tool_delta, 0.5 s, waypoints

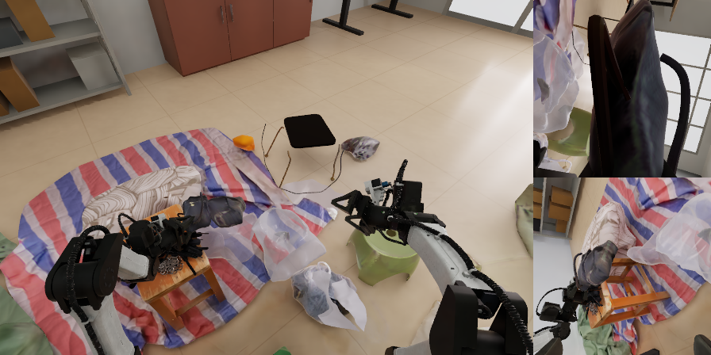R 212 645 459, -70 48 53, 56 83 -3, 94. L -267 771 509, 57 24 78, 4 -96 27, 33. Camera 1240, -1 74 68, 100 2 0

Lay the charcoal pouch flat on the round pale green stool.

R500495521514498505500 L479540515489493507467
